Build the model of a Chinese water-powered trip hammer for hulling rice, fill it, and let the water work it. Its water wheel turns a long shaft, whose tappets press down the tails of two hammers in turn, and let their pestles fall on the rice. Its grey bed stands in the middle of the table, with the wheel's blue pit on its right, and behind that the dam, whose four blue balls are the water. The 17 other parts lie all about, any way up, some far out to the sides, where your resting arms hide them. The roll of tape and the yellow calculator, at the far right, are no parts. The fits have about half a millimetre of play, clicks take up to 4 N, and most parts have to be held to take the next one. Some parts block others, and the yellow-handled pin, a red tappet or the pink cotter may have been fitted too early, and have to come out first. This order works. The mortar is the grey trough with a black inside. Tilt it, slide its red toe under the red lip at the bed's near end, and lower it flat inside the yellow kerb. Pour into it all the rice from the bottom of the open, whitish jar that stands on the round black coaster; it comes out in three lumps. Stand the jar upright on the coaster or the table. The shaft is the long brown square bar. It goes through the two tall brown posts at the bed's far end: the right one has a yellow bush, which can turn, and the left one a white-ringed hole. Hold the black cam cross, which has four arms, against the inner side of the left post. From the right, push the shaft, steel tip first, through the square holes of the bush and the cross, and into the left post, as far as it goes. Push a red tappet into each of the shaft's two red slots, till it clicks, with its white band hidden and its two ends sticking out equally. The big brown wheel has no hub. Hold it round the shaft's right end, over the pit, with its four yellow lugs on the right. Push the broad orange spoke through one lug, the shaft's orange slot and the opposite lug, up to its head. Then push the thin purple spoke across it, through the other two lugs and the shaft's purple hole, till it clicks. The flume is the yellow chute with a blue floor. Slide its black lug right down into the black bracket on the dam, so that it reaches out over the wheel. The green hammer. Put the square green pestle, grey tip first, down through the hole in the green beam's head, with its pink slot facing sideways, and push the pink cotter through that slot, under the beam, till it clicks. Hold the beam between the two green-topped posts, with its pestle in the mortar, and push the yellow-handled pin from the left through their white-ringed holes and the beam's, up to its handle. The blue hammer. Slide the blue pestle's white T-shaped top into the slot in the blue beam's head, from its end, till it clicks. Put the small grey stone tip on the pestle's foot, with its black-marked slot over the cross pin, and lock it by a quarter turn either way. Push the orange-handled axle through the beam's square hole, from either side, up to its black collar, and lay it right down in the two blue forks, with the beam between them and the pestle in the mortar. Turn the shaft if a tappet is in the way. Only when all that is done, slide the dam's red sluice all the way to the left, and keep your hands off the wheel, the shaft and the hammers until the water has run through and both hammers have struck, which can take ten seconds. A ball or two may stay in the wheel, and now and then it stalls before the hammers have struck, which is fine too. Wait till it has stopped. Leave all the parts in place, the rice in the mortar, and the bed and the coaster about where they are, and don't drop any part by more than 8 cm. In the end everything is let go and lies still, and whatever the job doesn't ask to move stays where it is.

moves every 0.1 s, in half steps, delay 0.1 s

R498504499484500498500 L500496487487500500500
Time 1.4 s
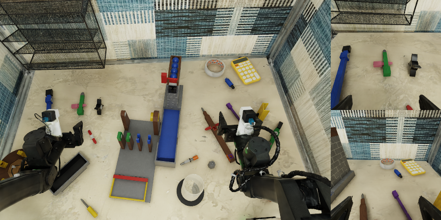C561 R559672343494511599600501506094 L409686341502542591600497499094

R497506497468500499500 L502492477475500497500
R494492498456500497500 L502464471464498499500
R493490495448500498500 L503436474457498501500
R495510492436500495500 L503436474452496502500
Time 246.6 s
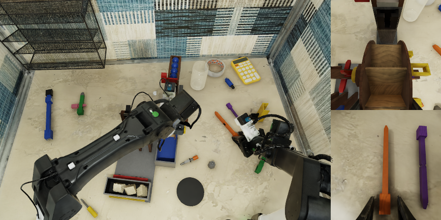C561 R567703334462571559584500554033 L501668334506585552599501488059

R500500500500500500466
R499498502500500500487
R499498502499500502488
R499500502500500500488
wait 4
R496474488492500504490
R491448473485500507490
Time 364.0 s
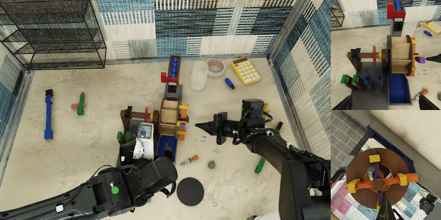C561 R526679335412537530498560420000 L487657309510556582599500488094

R511502521501492509500
R506496513502492505500
R504488508505494504500
R502486505505496504500
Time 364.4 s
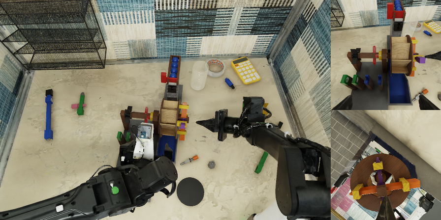C561 R528681338411535528498559419000 L487657309510556582599500488094

R503488503505496504500
R494488504505496504500
R488488504505496504500
R483490506
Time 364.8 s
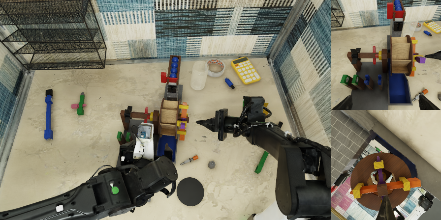C561 R527680338410535527498559420000 L487657309510556582599500488094

R481490506
R477492504
R477496504
R483498505
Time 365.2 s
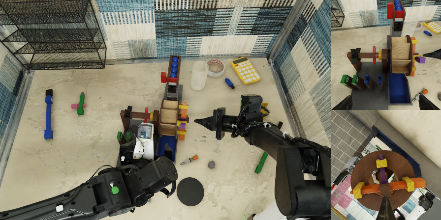C561 R525679339410533527499561421000 L487657309510556582599500488094

R492502504
R497506501
R497506501
R498508499
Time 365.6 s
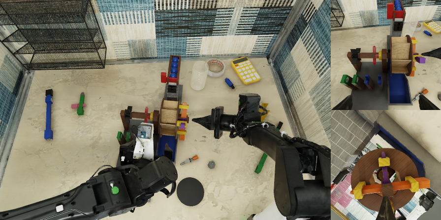C561 R524678339409532527498561421000 L487657309510556582599500488094

R498508499
R498506499
R498504499
hold
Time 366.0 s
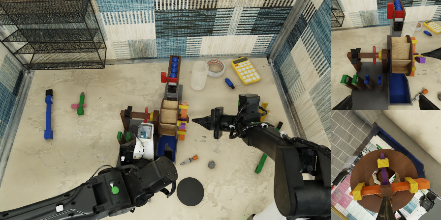C561 R524679339409533527498561421000 L487657309510556582599500488094

hold
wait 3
R495502502
R490502505
R492502505
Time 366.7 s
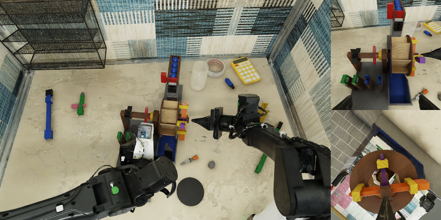C561 R523679339410533527498561421000 L487657309510556582599500488094

R490500505
R488500504
R485498501
R485498499502498501500
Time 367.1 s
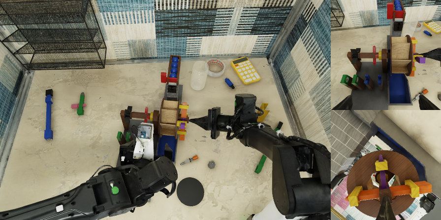C561 R521680339409533527498561420000 L487657309510556582599500488094

R484498498
R480496497
R482496496
R486496497
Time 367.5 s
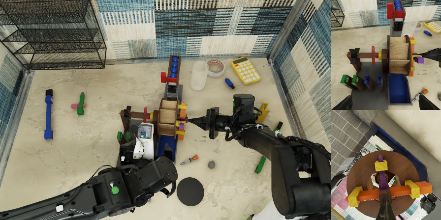C561 R520680340410533527498561421000 L487657309510556582599500488094

R488498498
R487498495
R487496495
R489496496
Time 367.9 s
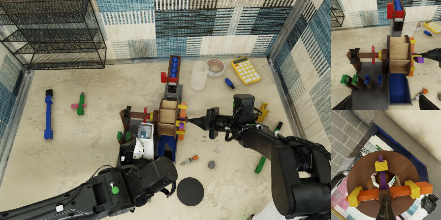C561 R520680340410533527498560420000 L487657309510556582599500488094

R487498495
R487498495
R487498495
R487498495
R516504487501494498500
R543512477500492494500
R548512475500492494500
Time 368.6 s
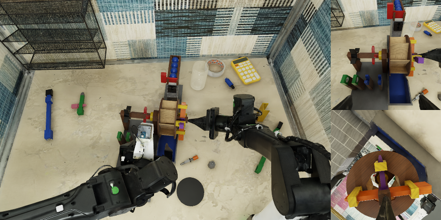C561 R521680339410533527499561420000 L487657309510556582599500488094

R562498482509494482514
R564480488521494472510
R564470488529492462514
R566464484534492455506
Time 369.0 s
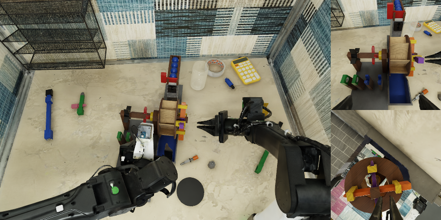C561 R530683337413541527505562421012 L487657309510556582599500488094

R561464478533490450512
R562470476532490448508
R562474476532490448513
R564474477530490447509
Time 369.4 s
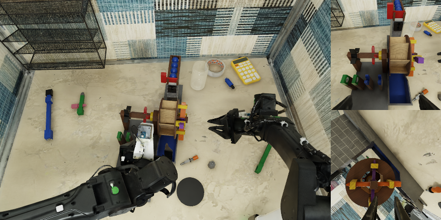C561 R539680335423555531522570432026 L487657309510556582599500488094

R567472480532490448513
R568468483533490446509
R568466483533490446506
R568466484533490446500
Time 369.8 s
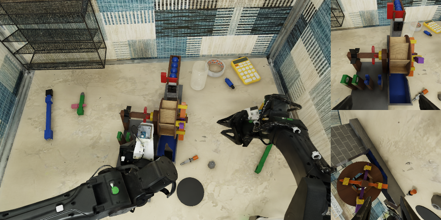C561 R548678332437568537542571443041 L487657309510556582599500488094

R568470489533490446500
R569476493531492445500
R568484500531492445500
R569492504531492445500
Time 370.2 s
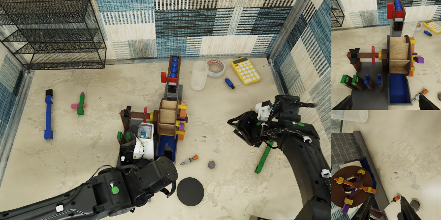C561 R557674331453575546560566455042 L487657309510556582599500488094

R571498516532492443500
R571498526534492442500
R572496537536492443500
R573496544539492442500
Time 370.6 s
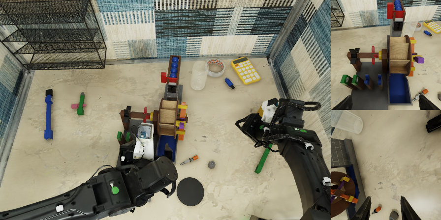C561 R565677332469579553577554465042 L487657309510556582599500488094

R574494549540494442500
R575492551540494442500
R574490553540494442500
R575490556540494442500
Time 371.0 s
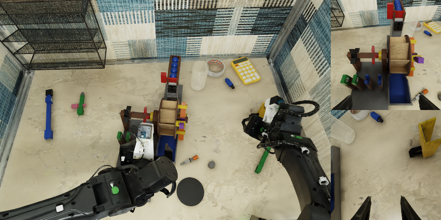C561 R574681337486576564589538475042 L487657309510556582599500488094

R575494557539494442500
R574492555539494442500
R558480545532496454500
R553474541532496459500
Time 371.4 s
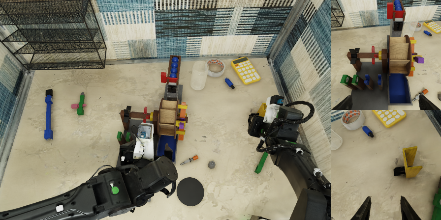C561 R582685342500568573597519482042 L487657309510556582599500488094

R547472539531498462500
R547480534526498465500
R539482527522498470500
R534480523520500475500
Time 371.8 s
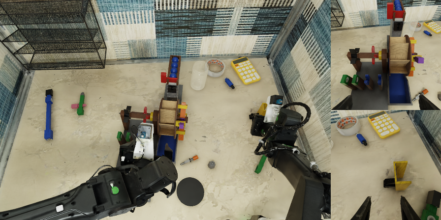C561 R587686346508560579599506486042 L487657309510556582599500488094

R529482519516500480500
R527488514513500483500
R527490512510502485500
R526494510510502485500
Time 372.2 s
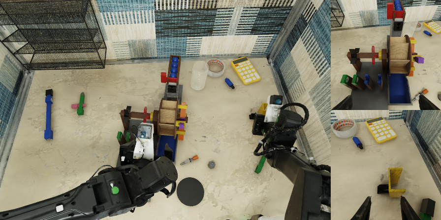C561 R589687348511556582599499487042 L487657309510556582599500488094

R524492509509502486500
R521490508509502488500
R517484506508502490500
R514482507507502492500
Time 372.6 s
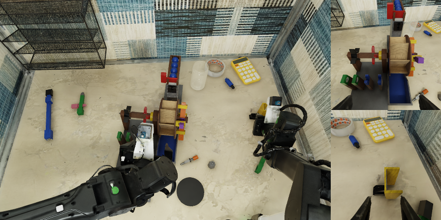C561 R591689349513554583599496487042 L487657309510556582599500488094

R513484505507502494500
R511486504506502496500
R509488503504502495500
R508492501
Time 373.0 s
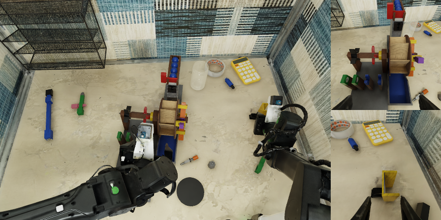C561 R592687349515552584599494487042 L487657309510556582599500488094

R504494501
R502496501
R500496500
hold
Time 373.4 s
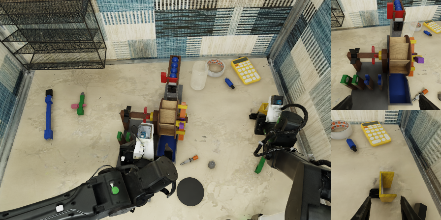C561 R592687349516552584599493486042 L487657309510556582599500488094

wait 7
R503506514504496500500
R507514526507494498500
R509520533507492498500
R506522530504492500500
R502510530504492500500
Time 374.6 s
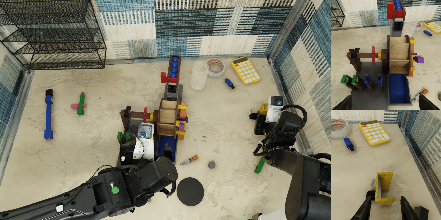C561 R594690351515551584599492487042 L487657309510556582599500488094

R500502530507494498500
R499506525504494500500
R497514520
R495518519499494502500
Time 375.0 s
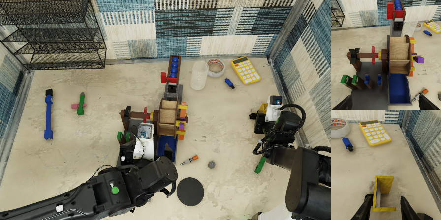C561 R594692353515550585599492488042 L487657309510556582599500488094

R496516522
R495512519
R494508517
R494504515
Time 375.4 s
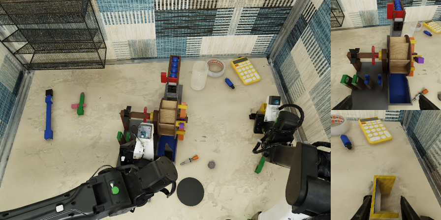C561 R594694354514551585599492488042 L487657309510556582599500488094

R495504513
R495506513
R493506512
R494506511
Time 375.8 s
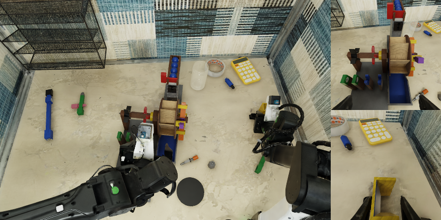C561 R594694355514551585599492489042 L487657309510556582599500488094

R496502505
R499498504
hold
R500500500498500499460
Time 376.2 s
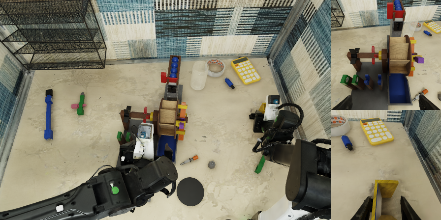C561 R594694356513550586599493490042 L487657309510556582599500488094

R500502500497500501460
R501502498497500501479
R501502498497502501480
R499504497497500501480
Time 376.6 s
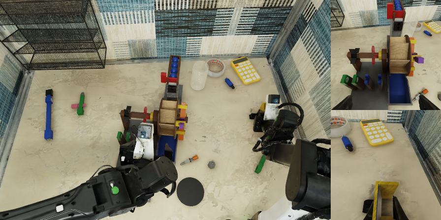C561 R594694356512550586599492490021 L487657309510556582599500488094

hold
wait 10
R496486488491500501490
R492468480483500505490
R486446480483490489490
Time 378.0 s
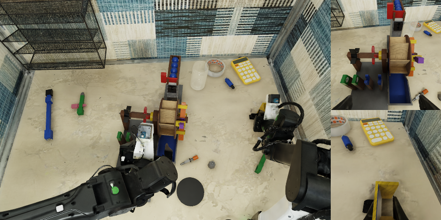C561 R594694355512553584599493490021 L487657309510556582599500488094

R485424490488482474490
R480440490487474465490
R476466485480470461490
R476488478475470459490
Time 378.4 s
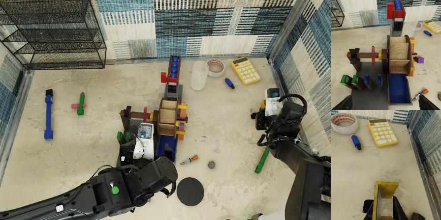C561 R591685353509558581599484500021 L487657309510556582599500488094

R477494476475470459490
R478488479477470457490
R479480482479470458490
R481478482479470458490
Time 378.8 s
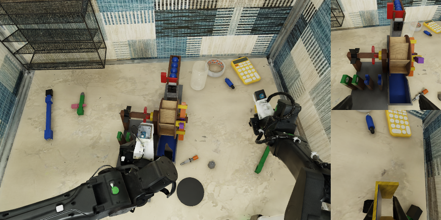C561 R586687349508569572593469519021 L487657309510556582599500488094

R483478483479470458490
R484480481477470457490
R484482481477470457490
R484484479477470457490
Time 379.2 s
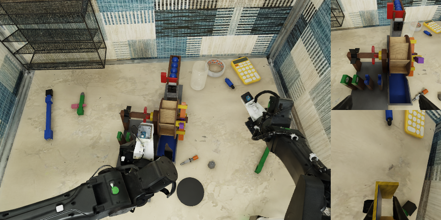C561 R581686345510577563582458539021 L487657309510556582599500488094

R484486479480470456490
R486490480479470458490
R486490480479470458490
R487492482479472458490
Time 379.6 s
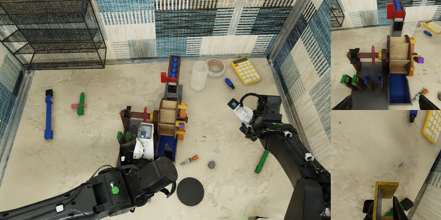C561 R576688341514583554565451559021 L487657309510556582599500488094

R487496482479472458490
R487502482477472457490
R490508481475472457490
R490514481475472457490
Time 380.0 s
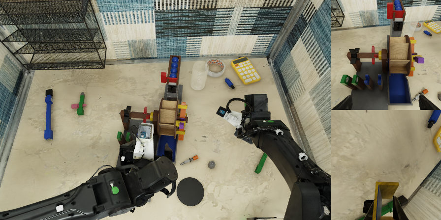C561 R572688338521586547545449573021 L487657309510556582599500488094

R490518481473472458490
R490518481473472458490
R490516481473472458490
R491514479474472456490
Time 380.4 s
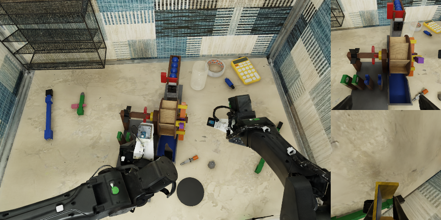C561 R567691334530587539523454586021 L487657309510556582599500488094

R493514478474472456490
R492516480474472456490
R493518485477474459490
R497512490484482468490
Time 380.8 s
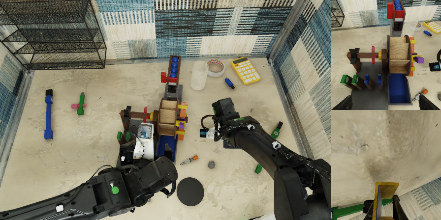C561 R563695331539586533501463593021 L487657309510556582599500488094

R504512495491490478490
R509512499495496485490
R510514502498498489490
R506518500497496490490
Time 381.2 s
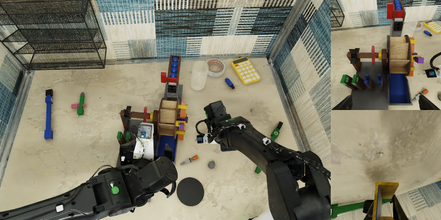C561 R562697330544584531493469595021 L487657309510556582599500488094

R506520502499496491490
R504524500499498491490
R506526496497498490490
R507522494497498490490
